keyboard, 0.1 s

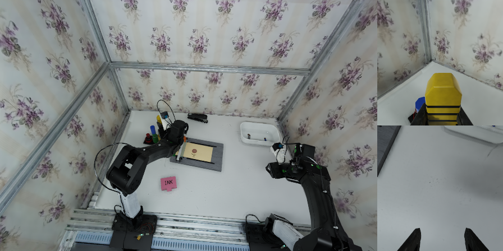R 416 722 352, -8 87 49, 98 -1 19, 50. L -144 676 598, -55 16 82, 83 1 56, 30. Camera 889, 1 76 65, 100 -1 0

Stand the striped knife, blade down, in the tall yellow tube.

L> a4 f1 w2 x7
